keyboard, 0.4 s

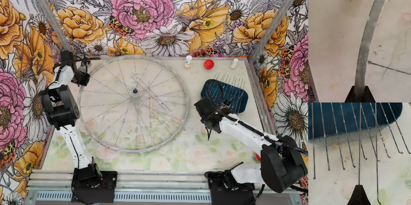R 295 838 386, 38 83 42, 77 -2 -64, 1. L -391 847 638, 4 91 41, 95 10 -31, 12. Camera 928, 0 86 51, 100 1 0

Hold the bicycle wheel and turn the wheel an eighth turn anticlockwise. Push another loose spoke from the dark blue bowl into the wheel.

R> a10 r14 s12 x1 L> x5
